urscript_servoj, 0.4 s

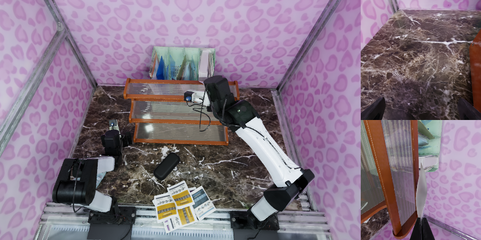R joints 37 95 109 -49 30 -69, 411 -108 374, 86 1 -51, 51 -1 86, 1. L joints -1 89 24 34 -15 -3, 372 346 62, 81 25 -53, 24 -97 -9, 90. Camera -97 1 973, 52 2 -85, 4 -100 -1
servoj([0.6454, 1.6578, 1.8951, -0.8544, 0.5323, -1.2041]) # right
rq_move(251) # right
servoj([-0.0167, 1.5500, 0.4139, 0.5875, -0.2557, -0.0524]) # left
rq_move(0) # left

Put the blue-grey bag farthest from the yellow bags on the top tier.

servoj([0.6453, 1.6778, 1.8861, -0.8362, 0.5391, -1.2217]) # right
rq_move(255) # right
